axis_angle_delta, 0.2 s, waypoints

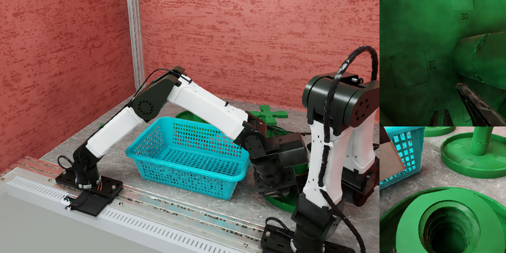R 221 -257 49, 57 74 -36, 79 -61 -2, 75. L 158 -228 28, 42 -31 -85, 22 -88 43, 7. Camera -559 -265 618, 80 35 -49, 40 -92 -1

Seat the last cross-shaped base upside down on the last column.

right position: -0.9 -1.6 2.0; rotation: -0.13 -0.91 0.39 1.3; gripper: 7.6
left position: -1.4 0.6 4.0; rotation: -0.82 -0.51 0.26 0.6; gripper: 0.6
